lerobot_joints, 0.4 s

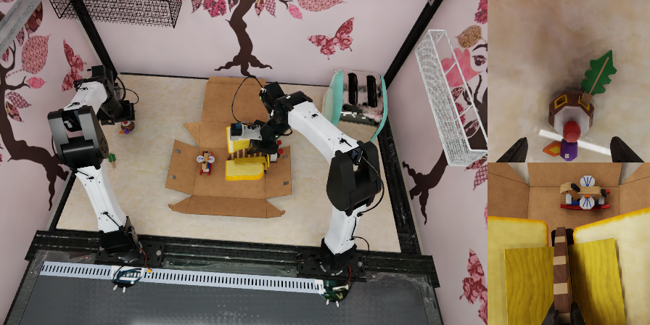R joints 29 106 92 -64 -29 -65, 299 -43 151, -8 51 -86, 99 14 -1, 9. L joints 17 124 100 -51 0 1, 460 437 56, 25 7 -97, 26 -97 0, 69. Camera -184 -35 915, 50 1 -87, 6 -100 2
{"right_j1.pos": 29.1, "right_j2.pos": 106.2, "right_j3.pos": 91.9, "right_j4.pos": -64.0, "right_j5.pos": -28.9, "right_j6.pos": -65.4, "right_grip.pos": 10, "left_j1.pos": 17.1, "left_j2.pos": 124.1, "left_j3.pos": 99.9, "left_j4.pos": -51.0, "left_j5.pos": 0.1, "left_j6.pos": 0.9, "left_grip.pos": 76}

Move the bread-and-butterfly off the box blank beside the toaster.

{"right_j1.pos": 23.1, "right_j2.pos": 95.8, "right_j3.pos": 78.9, "right_j4.pos": -57.0, "right_j5.pos": -26.9, "right_j6.pos": -55.6, "right_grip.pos": 0, "left_j1.pos": 17.1, "left_j2.pos": 124.1, "left_j3.pos": 99.9, "left_j4.pos": -51.0, "left_j5.pos": 0.1, "left_j6.pos": 0.9, "left_grip.pos": 77}
